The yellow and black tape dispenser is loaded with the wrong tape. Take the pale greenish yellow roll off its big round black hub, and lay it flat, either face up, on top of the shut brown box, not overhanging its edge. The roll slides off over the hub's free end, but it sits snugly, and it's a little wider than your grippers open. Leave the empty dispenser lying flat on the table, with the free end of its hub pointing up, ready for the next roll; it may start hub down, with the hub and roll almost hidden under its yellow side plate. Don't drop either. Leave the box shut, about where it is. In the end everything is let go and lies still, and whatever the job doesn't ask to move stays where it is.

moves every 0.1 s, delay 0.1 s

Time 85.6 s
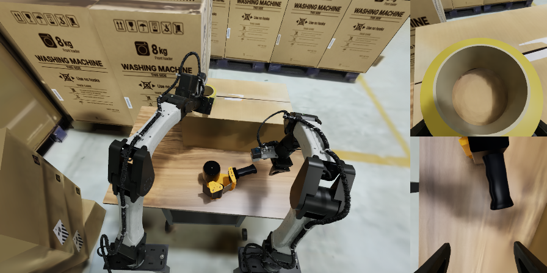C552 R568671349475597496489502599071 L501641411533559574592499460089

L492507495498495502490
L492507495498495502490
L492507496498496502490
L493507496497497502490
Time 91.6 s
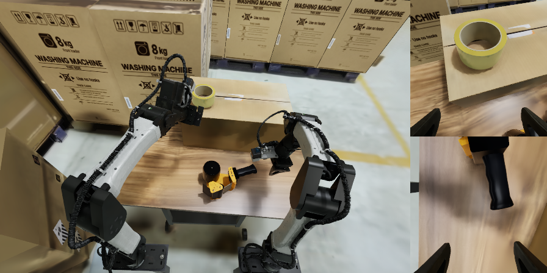C552 R568671349475597496489502599071 L490629386529560575593500464093

L499502500
L499502500
hold
L500502499
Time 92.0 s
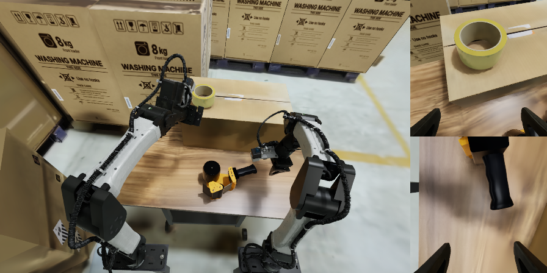C552 R568671349475597496489502599071 L490629386529560575593500464093

L500502499
L500502499
L500502500
L499502500
L499502500
done
